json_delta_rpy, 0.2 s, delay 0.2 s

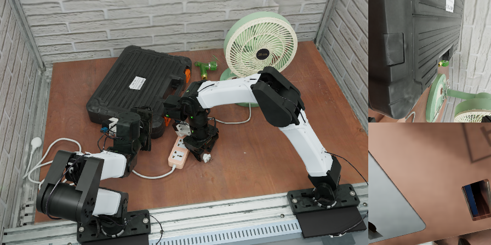R 210 13 18, -15 -13 -98, 64 -77 1, 42. L 290 184 114, 86 -33 -39, 37 -14 92, 89. Camera -449 174 993, 63 -9 -77, -14 -99 0

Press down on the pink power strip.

{"right": {"position": {"x": 0.3, "y": 0.2, "z": -0.3}}, "left": {"position": {"x": 0.0, "y": -0.5, "z": 0.1}}}
